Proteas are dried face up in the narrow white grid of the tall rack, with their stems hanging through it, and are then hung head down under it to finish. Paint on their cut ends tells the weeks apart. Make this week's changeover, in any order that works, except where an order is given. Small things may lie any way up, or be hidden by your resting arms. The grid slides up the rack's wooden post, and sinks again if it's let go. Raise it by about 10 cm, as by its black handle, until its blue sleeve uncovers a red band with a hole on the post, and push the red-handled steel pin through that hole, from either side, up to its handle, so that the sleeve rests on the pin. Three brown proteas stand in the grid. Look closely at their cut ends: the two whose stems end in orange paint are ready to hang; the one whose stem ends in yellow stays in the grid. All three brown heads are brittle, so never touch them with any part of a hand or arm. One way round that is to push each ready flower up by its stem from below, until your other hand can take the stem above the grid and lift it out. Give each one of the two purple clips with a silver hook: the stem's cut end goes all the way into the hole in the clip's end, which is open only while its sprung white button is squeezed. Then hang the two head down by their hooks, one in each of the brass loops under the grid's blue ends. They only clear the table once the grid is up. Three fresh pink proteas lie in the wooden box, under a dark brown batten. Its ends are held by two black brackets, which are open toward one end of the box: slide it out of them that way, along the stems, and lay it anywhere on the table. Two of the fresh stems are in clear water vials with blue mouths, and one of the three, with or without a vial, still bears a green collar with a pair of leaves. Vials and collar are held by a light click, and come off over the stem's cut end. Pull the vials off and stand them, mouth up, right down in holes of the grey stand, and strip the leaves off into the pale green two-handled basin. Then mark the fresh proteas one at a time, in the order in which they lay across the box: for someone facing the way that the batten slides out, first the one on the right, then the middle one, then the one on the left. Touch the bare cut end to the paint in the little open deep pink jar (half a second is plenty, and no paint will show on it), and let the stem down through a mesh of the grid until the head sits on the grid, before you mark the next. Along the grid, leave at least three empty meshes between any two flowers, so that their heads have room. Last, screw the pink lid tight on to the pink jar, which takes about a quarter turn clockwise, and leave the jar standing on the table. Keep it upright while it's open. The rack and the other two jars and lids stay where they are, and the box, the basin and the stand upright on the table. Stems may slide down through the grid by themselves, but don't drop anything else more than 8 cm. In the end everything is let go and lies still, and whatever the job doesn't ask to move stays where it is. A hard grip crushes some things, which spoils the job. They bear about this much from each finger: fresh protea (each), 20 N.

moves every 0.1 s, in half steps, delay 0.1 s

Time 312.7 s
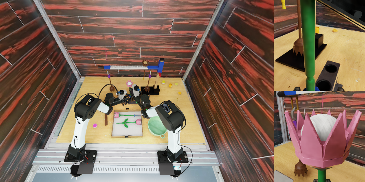C551 R490667389440492579580499560008 L494693387589505544544499410039

R502492499 L498492513502496499500
R502492499 L494488508504498499500
R502492499 L494488506
R502492499 L494488506
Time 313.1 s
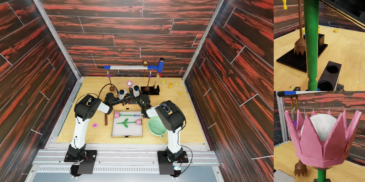C551 R490667389440492579580499560008 L494693388589505545545499411039

R500492500 L494488506
R500492500 L494488506
R500492500 L494488506
R500494500 L494488506
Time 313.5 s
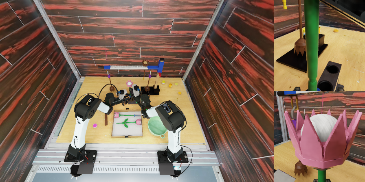C551 R490667389440493580580499560008 L494693388589505545545499411039

R500492500 L494488506
R500492500 L495488506
R500492500 L497490505
R500494500 L499490502
R500494500 L499490502
R500494500 L499490502
R500494500 L499488502
R500494500 L499490502
R500494500 L499490502
R500494500 L499490502
R500494500 L499490502
R502494501 L499490502
R502494501 L499490502
R500494500 L499490502
R500494500 L499490502
R500494500 L499490502
R501494502 L499490502
R500494500 L499490502
R500494500 L499490502
R500494500 L499492502
R500494500 L499492502
R500494500 L501494502
R500494500 L501496502
R500494500
